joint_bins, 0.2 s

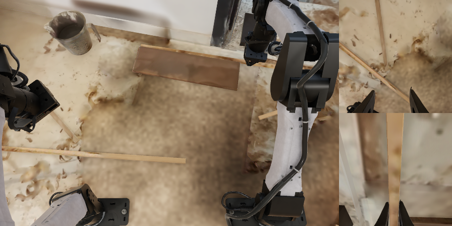R joints -3 140 116 -66 1 100, 474 -253 5, 2 0 -100, -98 22 -2, 12. L joints 21 68 64 -68 2 -18, 228 317 178, 31 10 -94, 62 -78 12, 47. Camera -9 -11 704, 39 4 -92, 0 -100 -5

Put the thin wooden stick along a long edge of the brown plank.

129 117 108 137 128 129 0 136 129 113 137 128 113 128
